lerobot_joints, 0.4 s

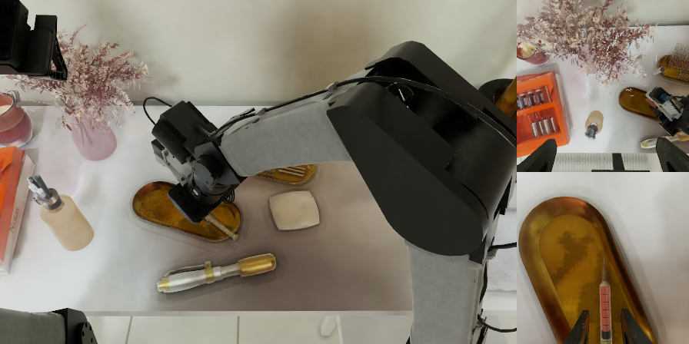R joints 51 111 68 -21 1 2, 280 109 31, 29 32 -90, 75 -67 0, 31. L joints 13 77 98 -83 5 12, 277 278 315, 47 2 -88, 0 -100 -2, 92. Camera -81 -2 573, 62 0 -78, 0 -100 0
{"right_j1.pos": 50.8, "right_j2.pos": 111.3, "right_j3.pos": 68.1, "right_j4.pos": -21.2, "right_j5.pos": 1.1, "right_j6.pos": 2.3, "right_grip.pos": 33, "left_j1.pos": 13.1, "left_j2.pos": 77.0, "left_j3.pos": 98.2, "left_j4.pos": -83.3, "left_j5.pos": 5.0, "left_j6.pos": 12.1, "left_grip.pos": 100}

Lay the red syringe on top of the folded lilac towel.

{"right_j1.pos": 50.8, "right_j2.pos": 111.7, "right_j3.pos": 66.2, "right_j4.pos": -20.7, "right_j5.pos": 1.3, "right_j6.pos": 2.2, "right_grip.pos": 33, "left_j1.pos": 13.1, "left_j2.pos": 77.0, "left_j3.pos": 98.2, "left_j4.pos": -83.3, "left_j5.pos": 5.0, "left_j6.pos": 12.1, "left_grip.pos": 100}
